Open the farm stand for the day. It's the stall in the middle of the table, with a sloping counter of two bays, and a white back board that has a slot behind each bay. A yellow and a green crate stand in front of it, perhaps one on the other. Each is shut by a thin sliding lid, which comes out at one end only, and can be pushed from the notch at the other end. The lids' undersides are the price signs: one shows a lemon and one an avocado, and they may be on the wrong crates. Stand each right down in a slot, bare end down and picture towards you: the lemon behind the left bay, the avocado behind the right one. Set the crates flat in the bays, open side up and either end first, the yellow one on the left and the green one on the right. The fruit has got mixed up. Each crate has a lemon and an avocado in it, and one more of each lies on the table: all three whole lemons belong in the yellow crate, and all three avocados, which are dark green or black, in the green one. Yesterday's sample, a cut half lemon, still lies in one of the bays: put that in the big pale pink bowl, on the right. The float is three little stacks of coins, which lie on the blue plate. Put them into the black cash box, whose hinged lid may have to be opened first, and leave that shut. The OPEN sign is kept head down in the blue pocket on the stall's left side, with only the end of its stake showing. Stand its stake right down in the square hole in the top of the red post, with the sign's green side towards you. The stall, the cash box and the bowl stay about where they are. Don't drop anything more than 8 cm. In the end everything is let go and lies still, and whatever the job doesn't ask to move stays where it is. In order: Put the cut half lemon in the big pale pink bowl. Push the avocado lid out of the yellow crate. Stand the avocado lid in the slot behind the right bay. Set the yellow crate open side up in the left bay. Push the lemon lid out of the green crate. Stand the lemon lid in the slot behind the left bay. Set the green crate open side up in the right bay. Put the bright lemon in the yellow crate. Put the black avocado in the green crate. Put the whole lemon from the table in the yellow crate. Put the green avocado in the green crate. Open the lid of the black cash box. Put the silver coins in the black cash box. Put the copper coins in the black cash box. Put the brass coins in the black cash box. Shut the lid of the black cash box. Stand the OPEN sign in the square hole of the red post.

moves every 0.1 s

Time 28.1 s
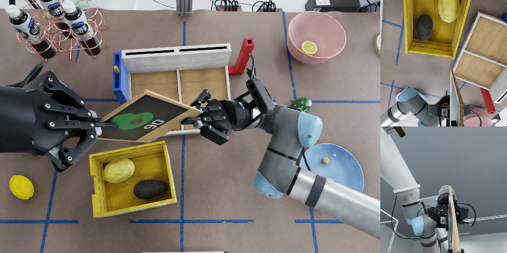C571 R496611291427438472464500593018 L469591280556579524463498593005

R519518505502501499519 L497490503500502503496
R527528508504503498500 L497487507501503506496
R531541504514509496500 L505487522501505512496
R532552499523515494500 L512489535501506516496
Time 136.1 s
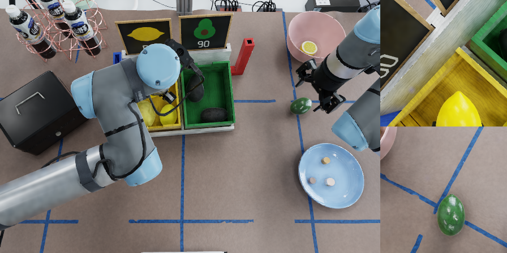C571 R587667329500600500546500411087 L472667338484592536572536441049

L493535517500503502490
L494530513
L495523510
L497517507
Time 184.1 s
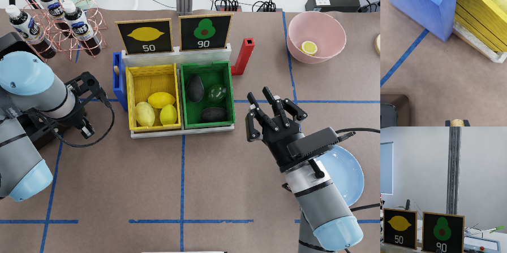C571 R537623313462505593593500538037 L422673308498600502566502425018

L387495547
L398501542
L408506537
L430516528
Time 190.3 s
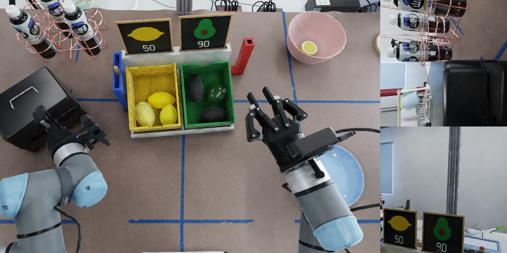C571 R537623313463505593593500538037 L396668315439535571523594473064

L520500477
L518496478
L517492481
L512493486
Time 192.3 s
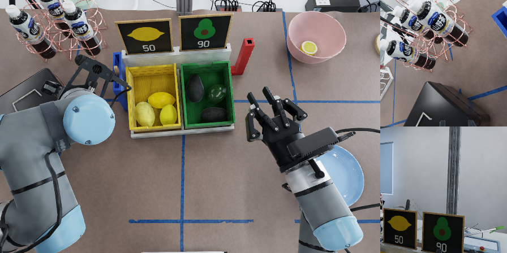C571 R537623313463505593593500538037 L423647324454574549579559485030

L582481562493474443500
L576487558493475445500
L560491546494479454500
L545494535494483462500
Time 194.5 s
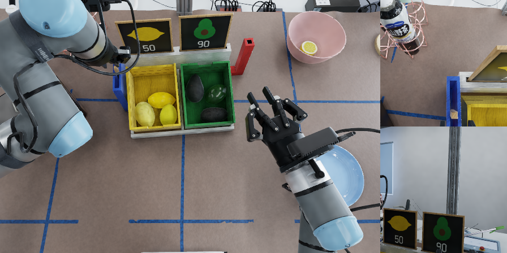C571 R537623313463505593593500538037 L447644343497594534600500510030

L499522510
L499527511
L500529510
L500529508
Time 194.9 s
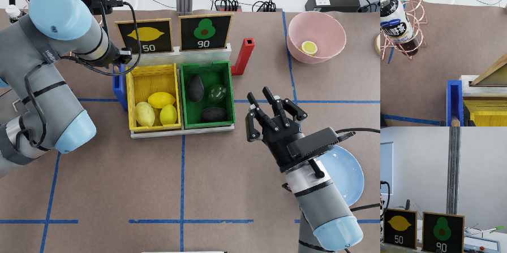C571 R537623313463505593593500538037 L447650346497594534600500510030

L500525505
L500521503
L500515501500500500470
L500510500500500500470
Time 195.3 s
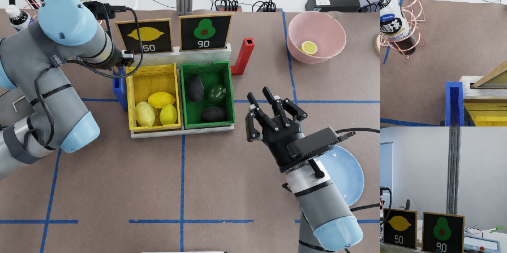C571 R537623313463505593593500538037 L447654347497594534600500510030

L499507499500500500470
L499505499
L499503499500500500480
L500503498500500500490
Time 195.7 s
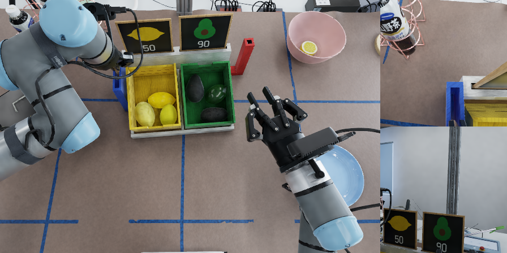C571 R537623313463505593593500538037 L447655347497594534600500510010

L500503498500500500491
L500503498500500500491
L500503498
L500503498
R489501501 L500497498
R478501503 L500491498
R457502505 L500480498
R440502507 L500469499
R419502509 L500457500
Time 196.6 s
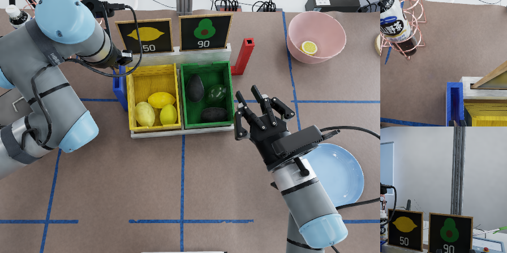C571 R528624314462505593593500538037 L447651347497594534600500510010

R404501511 L500448500
R401500511 L500443500
R403499511 L500439499
R419498509 L500438499
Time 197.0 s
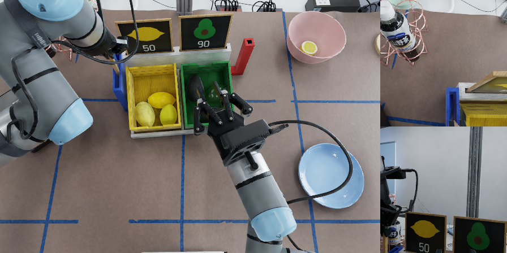C571 R508624316462505593593500538037 L447640347497594534600500510010

R433498507 L500437499
R455498504 L500437498
R472499503 L500437497
R485499501 L500438491
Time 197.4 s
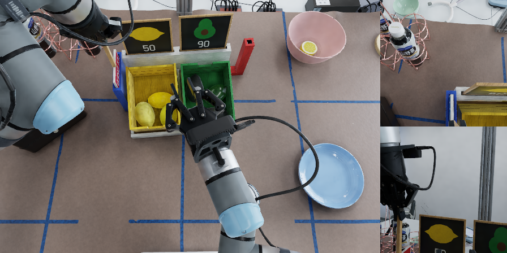C571 R493624318462505593593500538037 L447623347497594534600500510010

R493500500 L500439485
R497500500 L500445478
L500450472
L500460472
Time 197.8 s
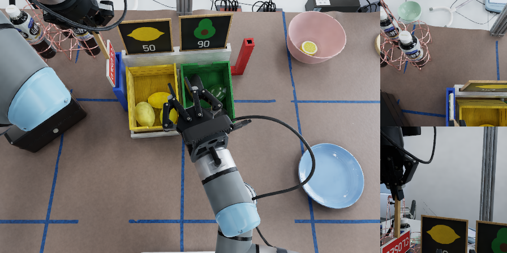C571 R492623318462505593593500538037 L447610343497594534600500510010

L499468474
L499479481
L499487487
L500493492
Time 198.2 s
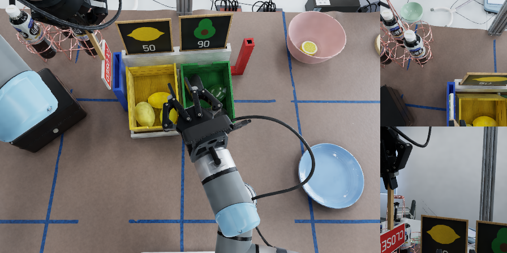C571 R492623318463505593593500538037 L447604338497594534600500510010

L500497496
L500498498
hold
hold
L505501500498492501491
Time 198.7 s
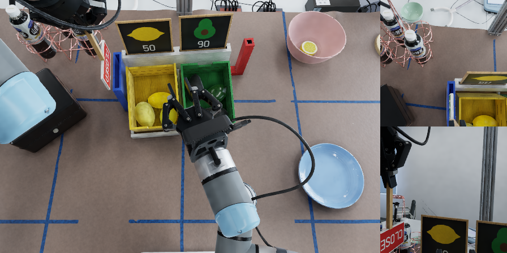C571 R492624318463505593593500538037 L447603337497594534599500510010

L509503502496484502491
L519506504492467504491
L527509505489453505491
L536508503487438507491
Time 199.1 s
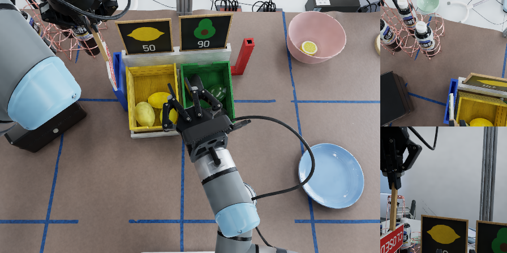C571 R492624318463505593593500538037 L450604338488596527594503533010

L543507500485427509491
L548504496484419511491
L551502492483415512491
L555500488482413512491
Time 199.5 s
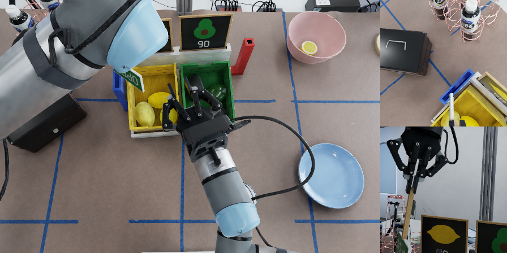C571 R492624318463505593593500538037 L461606338471596499556517581010

L557498486482413512491
L558495486484421511491
L558494485486429511491
L552494486489446509491
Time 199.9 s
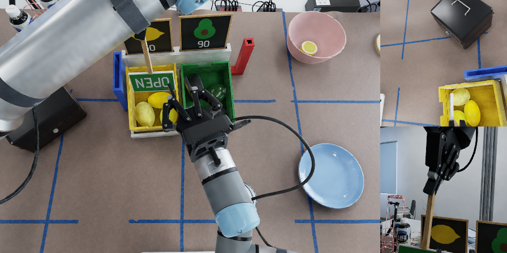C571 R492624318463505593593500538037 L475606335474591467492532594010

L546495488492460507491
L532496491495475504491
L521498494497486502491
L512499496498493501491
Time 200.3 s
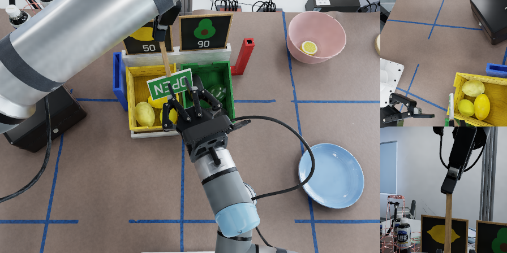C571 R492624318463505593593500538037 L483605333481588457467536587010

L506500497499497501491
L503500498
L502501498
L502501498
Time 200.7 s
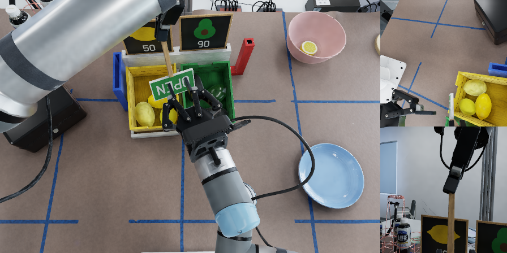C571 R492624318462505593593500538037 L484604333481588456465536586010

L501501498
L501501498
R498497503 L501501499
R496495506 L501501499
R492491513499501501500 L501501499
R489488520 L501501499
R487488526 L501501499
R486489530 L501501498
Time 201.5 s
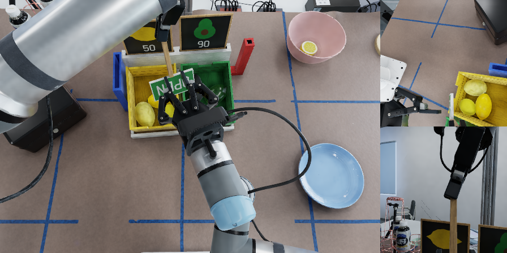C571 R490621321463506593593501537037 L484605333481588456465536586010

R488492529499501500500
R489495527
R492497521
R494499516
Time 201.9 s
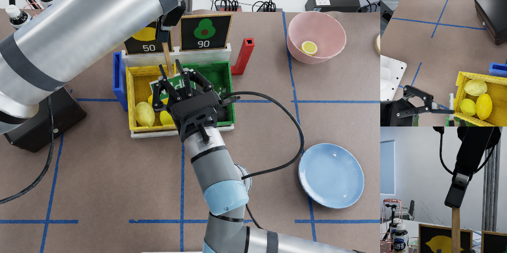C571 R487620328463506593593501537037 L484605333481588456465536586010

R496499510500501500463
R498500506500501500463
R499500504500501500463
R500500502
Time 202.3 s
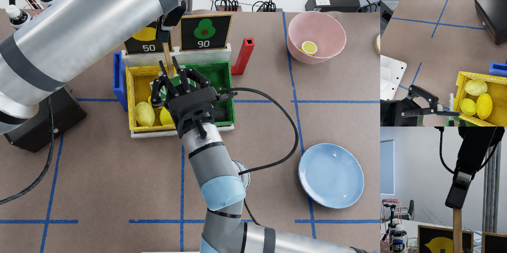C571 R486620329464506593593501536021 L485605332481588456465536586010

R500499502500500500472
R500499502500500500487
R500499501500500500489
R500499501500500500489
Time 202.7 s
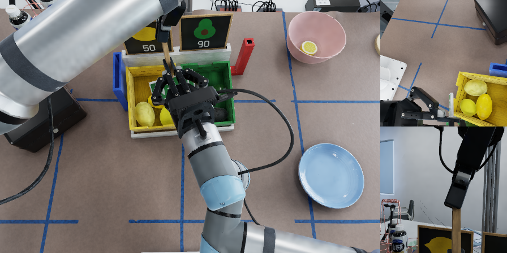C571 R486620329464506593593501536011 L484605332481588456465536586010

R500499501500500500489 L500501501500500500521
L500500501500500500521
L498494503500500499521
L496488505500501499521
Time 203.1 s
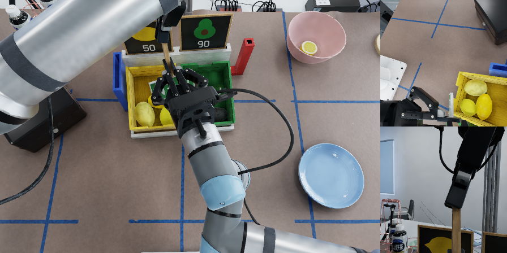C571 R486620330464507593593501536011 L484605332481588456465536586022

R511499500501500498490 L483481506501508497516
R520500499502500495490 L471475507501514495500
R537500499505499484490 L450478502503528491500
R550501500508499473490 L430486496503539487500
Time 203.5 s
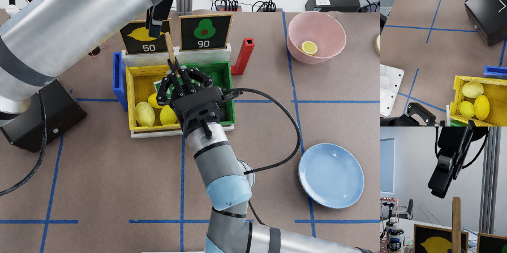C571 R490619329464507593593496536011 L479600333480589459477537590030

R561500504512497456490 L412497488504553483500
R567500507516496442490 L400506480505563480500
R569500513519494431490 L395517472505572478500
R568499518521493423490 L394524466506577477500
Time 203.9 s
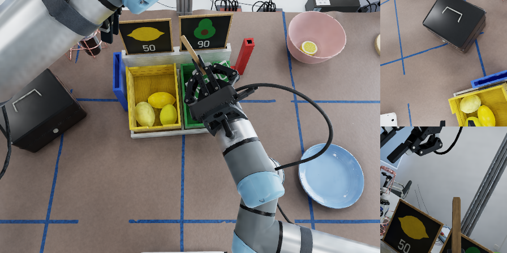C571 R505619331465511593581453536011 L457601330478594473528533590030

R566499524522493418490 L400532459506582475500
R564500529522493416490 L406538454507585475500
R562500534521492415490 L419540451507582476500
R559501538520492414490 L431539448507578477500
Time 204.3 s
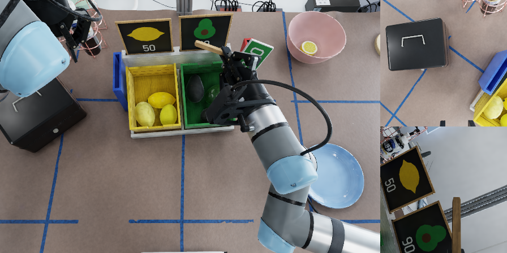C571 R520619338469517594529408526011 L434610320486599491584517551030

R556501543519491413490 L449533453506565481500
R553502546517490413490 L463527459505553484500
R548503549516489413490 L477518471503536489500
R544504552514489413490 L487511482502522493500
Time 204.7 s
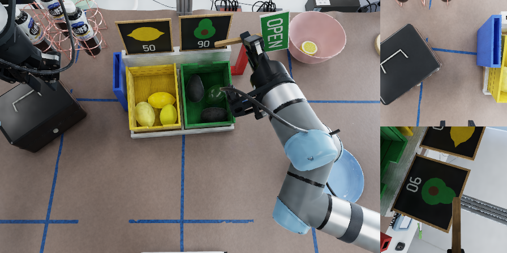C571 R533619349476523594458410511011 L423618310498600499600502508030

R538505554512488413490 L494505490501512497500
R534508556509487414490 L497502495501506499500
R526511556507488422490 L499501498
R521514555505489430490
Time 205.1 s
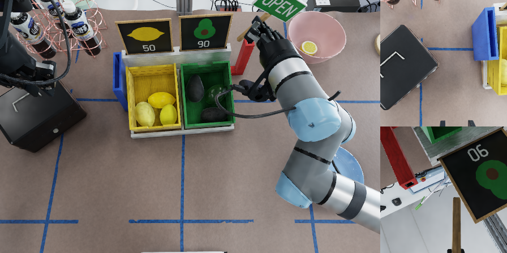C571 R541621362485528595409459498011 L422619308500600500600500500030

R515519548503491447490
R510524541502494461490
R506526529501496475490
R503528519501498485490
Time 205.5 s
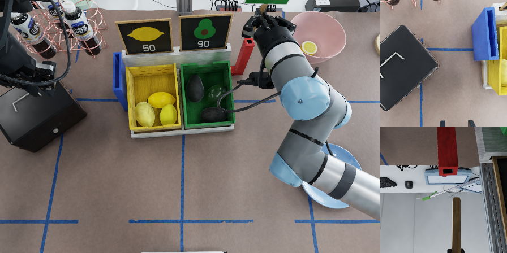C571 R544626372490531595401495491011 L422619308500600500600500500030

R502524511500499492490
R501520506500500496490
R500514502
R499510500
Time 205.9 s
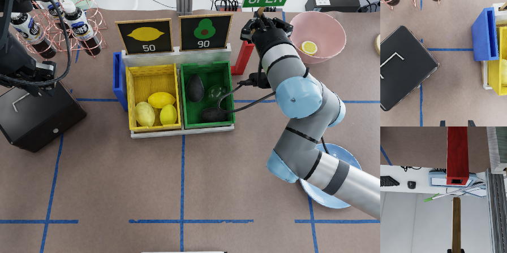C571 R545630374491531595400500491011 L422619308500600500600500500030

R499506500
R499504499
R499502499
R498502499
R498502499
R499502499
R499502499
R499503499
R499505498500499500490
R499507497
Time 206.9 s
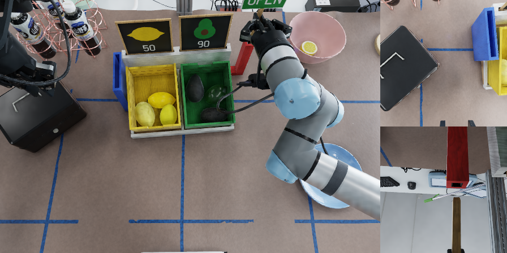C571 R544632374491531595400500491011 L422619308500600500600500500030

R499509496
R500510495501499500490
R501510496
R501509496
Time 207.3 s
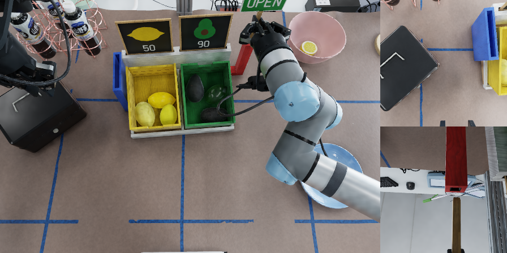C571 R544633373490531595400500490011 L422619308500600500600500500030

R501507497
R501505498
R500504498
R500503499
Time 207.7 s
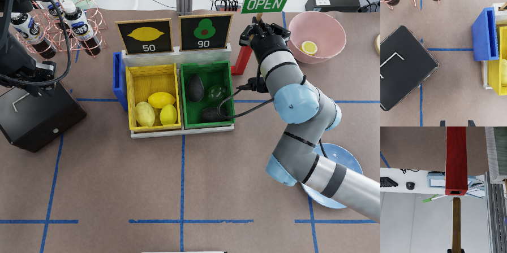C571 R544634373490530595401500490011 L422619308500600500600500500030

R500503499
R500502499
R500502499
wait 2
R500502500500499499490
R501502500
R501503500
R501505500
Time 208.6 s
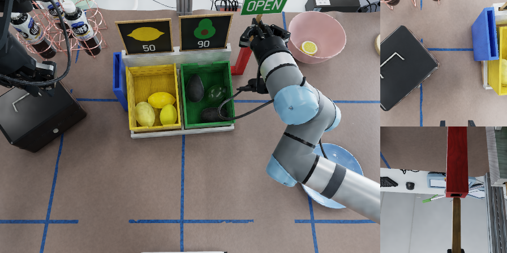C571 R544635372490530595401500489011 L422619308500600500600500500030

R500507500
R500508500
R500510500
R500511500
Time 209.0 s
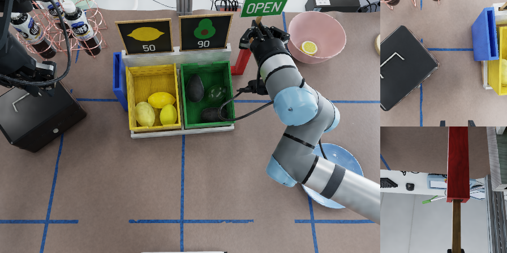C571 R545637372490530595401501489011 L422619308500600500600500500030

R499513500
R499515500
R499515500
R499515500
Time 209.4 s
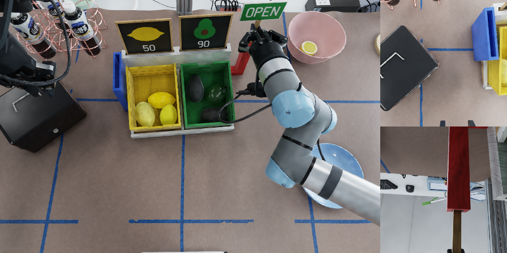C571 R545640372490530595401501489011 L422619308500600500600500500030

R499511500
R499512500
R499512500
R499510500
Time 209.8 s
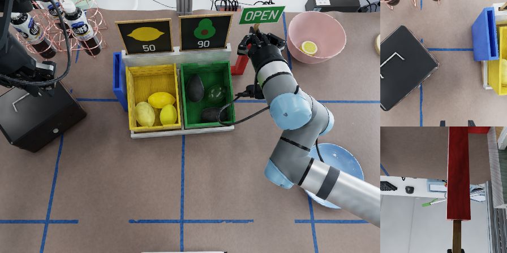C571 R545643372490530595401501489011 L422619308500600500600500500030

R499511500
R499511500
R499510500
R499509500
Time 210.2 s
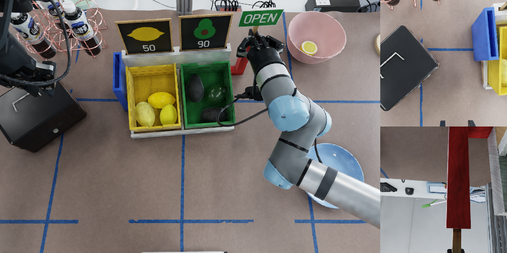C571 R545646372490530595401501489011 L422619308500600500600500500030

R499506500
R499504500
R499502500
hold
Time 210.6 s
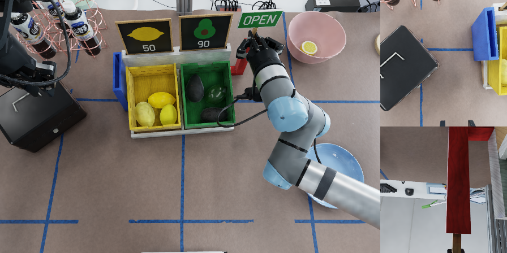C571 R545647372490530595401501489011 L422619308500600500600500500030

hold
hold
R499500500499500500524
R499500500499500500524
R500498493499500500524
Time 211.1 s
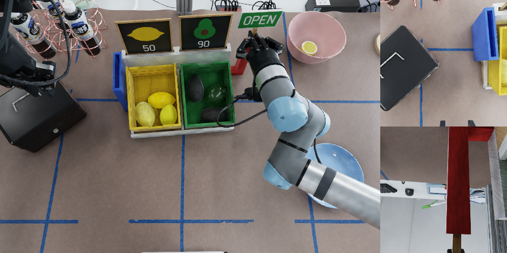C571 R545647372490530595401501489011 L422619308500600500600500500030

R501495486499500500524
R503489471500500500521
R504485458500500500505
R505480450
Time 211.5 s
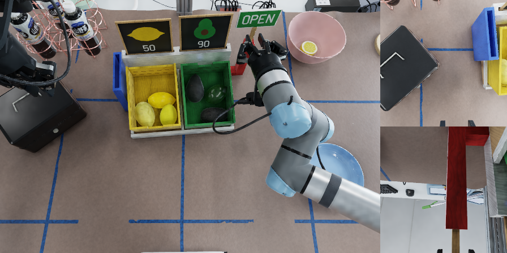C571 R545645366490531595401501489035 L422619308500600500600500500030

R506478445
R505479451
R505482458
R503487471
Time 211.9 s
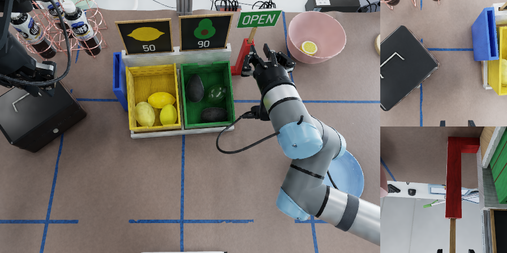C571 R546641355490531595401501489035 L422619308500600500600500500030

R502491482
R501495490
R500497495
R500498498
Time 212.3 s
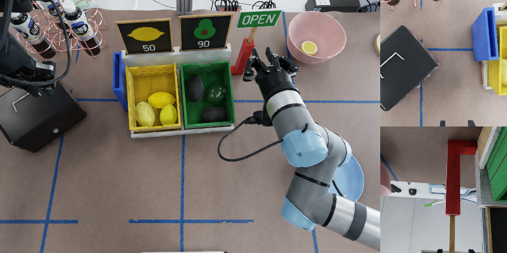C571 R547639351490531595401501489035 L422619308500600500600500500030

hold
hold
R500501502
R500501502
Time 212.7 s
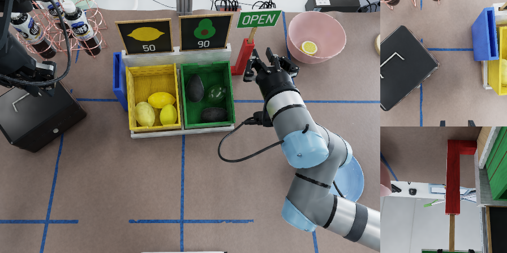C571 R547638351490531595401501489035 L422619308500600500600500500030

R500501502
R500501502
R499501502
R499501502
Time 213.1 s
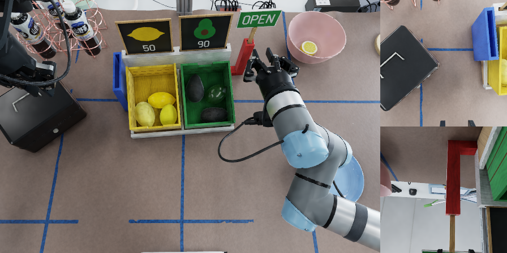C571 R547639351490531595401501489035 L422619308500600500600500500030

R499500502
hold
hold
hold
